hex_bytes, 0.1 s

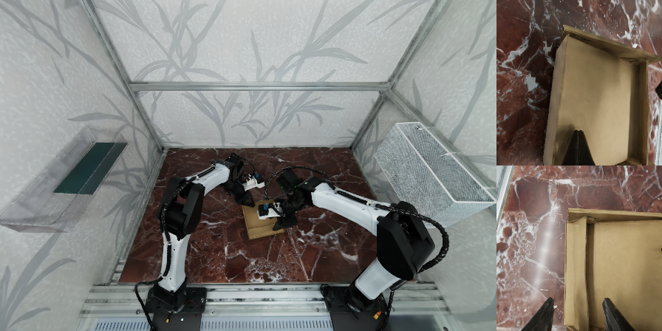R 100 700 289, -47 87 -16, -20 7 98, 43. L 18 734 385, 61 76 -24, 28 -49 -83, 0. Camera 798, 0 77 64, 100 0 0

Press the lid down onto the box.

7F47FC80D800800800842800800800800800800FFF
